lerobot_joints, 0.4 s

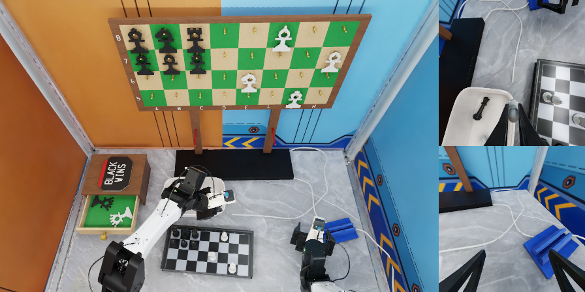R joints 3 90 19 46 20 5, 371 -337 80, 87 -29 -39, -29 -96 6, 94. L joints -27 123 105 -43 27 51, 429 -2 124, 16 -59 -79, -99 -12 -11, 15. Camera 4 -18 1129, 57 1 -82, 1 -100 -1
{"right_j1.pos": 2.9, "right_j2.pos": 90.1, "right_j3.pos": 19.5, "right_j4.pos": 46.3, "right_j5.pos": 20.4, "right_j6.pos": 5.3, "right_grip.pos": 100, "left_j1.pos": -27.4, "left_j2.pos": 122.6, "left_j3.pos": 104.9, "left_j4.pos": -43.0, "left_j5.pos": 27.2, "left_j6.pos": 51.0, "left_grip.pos": 16}

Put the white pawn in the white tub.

{"right_j1.pos": 2.9, "right_j2.pos": 90.1, "right_j3.pos": 19.5, "right_j4.pos": 46.3, "right_j5.pos": 20.4, "right_j6.pos": 5.3, "right_grip.pos": 100, "left_j1.pos": -20.6, "left_j2.pos": 131.1, "left_j3.pos": 118.6, "left_j4.pos": -53.0, "left_j5.pos": 30.6, "left_j6.pos": 60.8, "left_grip.pos": 12}
